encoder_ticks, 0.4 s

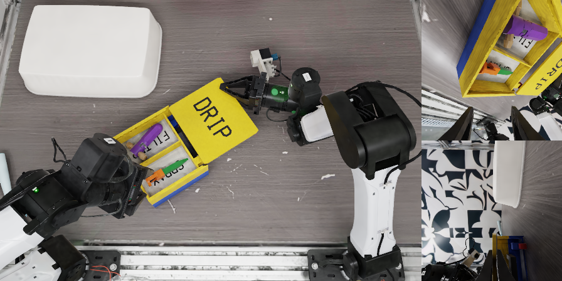R joints 18 130 52 72 -59 84, 389 -32 84, 24 97 -4, 2 -5 -100, 5. L joints -41 53 42 -51 7 -107, 155 138 133, 27 -41 -87, 84 -35 43, 48. Camera -8 -7 851, 33 1 -94, 0 -100 -2
2247,3530,2640,2871,1374,3005,5,1577,2649,2530,1468,2132,835,48

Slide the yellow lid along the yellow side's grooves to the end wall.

2255,3543,2641,2897,1381,3012,0,1577,2649,2530,1468,2132,835,48
